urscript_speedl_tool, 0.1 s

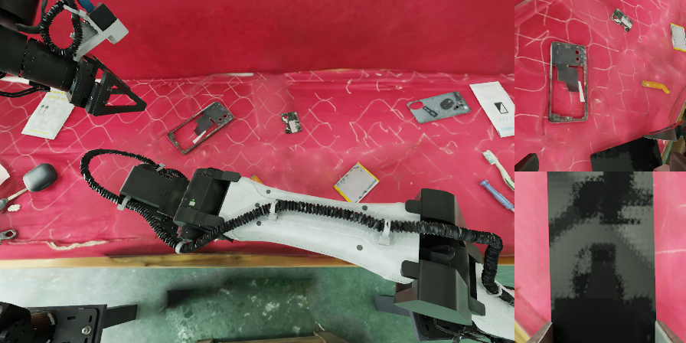R -140 515 144, -33 90 27, 64 0 76, 69. L -224 364 310, 67 73 15, 59 -40 -70, 93. Camera 554, 1 91 41, 100 -1 0

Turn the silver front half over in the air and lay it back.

speedl(in_tool([-0.027, -0.007, 0.062, 0.00, 0.03, 0.01]), a=5) # right
rq_move(85) # right
speedl(in_tool([0.045, -0.095, 0.095, 0.79, -0.77, 0.10]), a=5) # left
rq_move(0) # left
